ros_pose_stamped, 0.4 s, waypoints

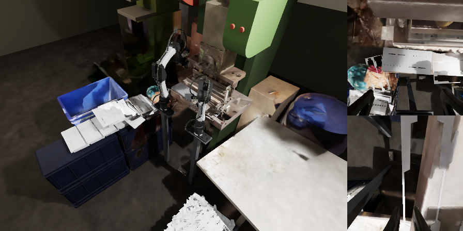R 201 -48 42, -1 14 -99, 100 6 0, 20. L 276 247 318, 47 0 -88, 1 -100 1, 93. Camera -800 -731 1170, 49 50 -71, 71 -70 0
right_pose: {position: {x: 0.2007, y: -0.0483, z: 0.0424}, orientation: {x: -0.685, y: -0.726, z: -0.046, w: 0.052}}
right_gripper: {position: 0.0203}
left_pose: {position: {x: 0.2762, y: 0.2475, z: 0.3181}, orientation: {x: 0.970, y: 0.007, z: 0.244, w: 0.002}}
left_gripper: {position: 0.0932}

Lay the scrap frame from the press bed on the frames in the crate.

right_pose: {position: {x: 0.1955, y: -0.0429, z: 0.0060}, orientation: {x: -0.681, y: -0.729, z: -0.049, w: 0.050}}
right_gripper: {position: 0.0199}
left_pose: {position: {x: 0.2762, y: 0.2475, z: 0.3182}, orientation: {x: 0.970, y: 0.007, z: 0.245, w: 0.002}}
